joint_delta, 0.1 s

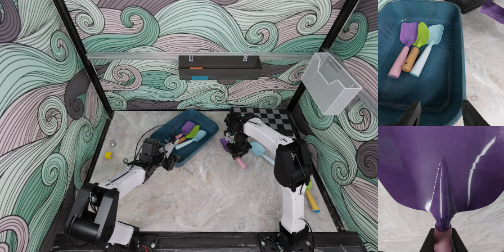R joints 24 121 100 -76 1 2, 349 -159 85, -7 -5 -100, 35 -94 2, 20. L joints -16 82 39 2 20 14, 348 141 112, 59 -53 -61, -65 -76 3, 53. Camera -127 75 884, 65 -1 -76, -1 -100 0

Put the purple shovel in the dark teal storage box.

R572485527488485777480 L380316359586348382501
